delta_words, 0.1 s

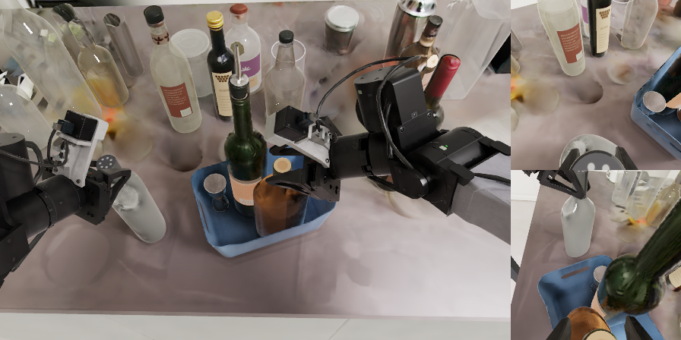R 13 469 292, -85 49 20, 15 -14 98, 45. L -239 496 304, 37 58 73, 89 0 -45, 30. Camera 701, -3 85 52, 100 4 0

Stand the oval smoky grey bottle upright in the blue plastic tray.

R right 53 down 25 near 12 tipnear 8 cw 3 tipright 5 open 11 L left 1 up 8 away 4 tipaway 1 close 30
